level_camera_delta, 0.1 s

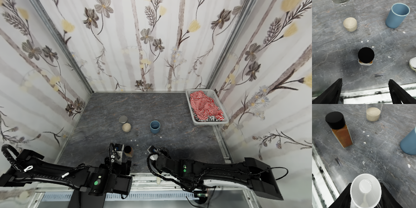R -5 718 173, -57 67 48, 63 -2 77, 45. L -180 661 149, 8 75 66, 99 1 -13, 83. Camera 804, 1 77 63, 100 -1 0

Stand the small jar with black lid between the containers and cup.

R497496501500500502455 L500500500500500500499
